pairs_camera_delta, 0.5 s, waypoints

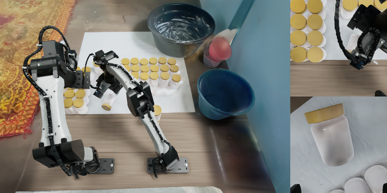R -195 -40 961, -15 52 84, -85 -51 16, 90. L -286 -58 724, -1 9 100, 100 1 1, 94. Camera 891, 3 -55 -83

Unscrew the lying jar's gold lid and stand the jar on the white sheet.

R: position x=-7 y=+16 z=+4 rotation rx=-1.6 ry=-2.4 rz=-6.2 grip=-1
